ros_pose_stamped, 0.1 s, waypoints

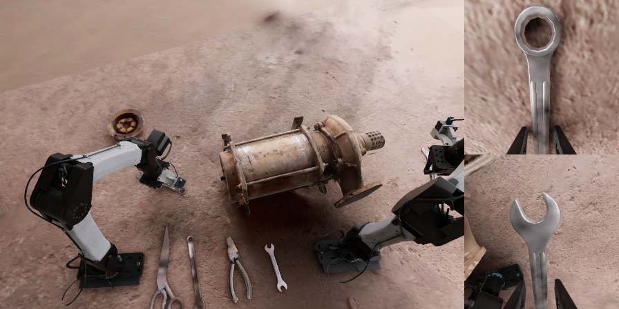R 163 -584 241, 5 -7 -100, -22 -97 6, 31. L 282 247 13, 1 0 -100, -90 44 -1, 29. Camera -109 -7 864, 50 -2 -86, -6 -100 -1
right_pose: {position: {x: 0.1626, y: -0.5836, z: 0.2409}, orientation: {x: 0.993, y: -0.111, z: 0.031, w: 0.033}}
right_gripper: {position: 0.0308}
left_pose: {position: {x: 0.2822, y: 0.2475, z: 0.0131}, orientation: {x: -0.529, y: 0.848, z: -0.003, w: 0.002}}
left_gripper: {position: 0.0289}

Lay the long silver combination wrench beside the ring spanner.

right_pose: {position: {x: 0.1667, y: -0.5347, z: 0.2421}, orientation: {x: 0.992, y: -0.121, z: 0.028, w: 0.026}}
right_gripper: {position: 0.0000}
left_pose: {position: {x: 0.2789, y: 0.2490, z: 0.0220}, orientation: {x: -0.532, y: 0.847, z: 0.007, w: -0.002}}
left_gripper: {position: 0.0000}
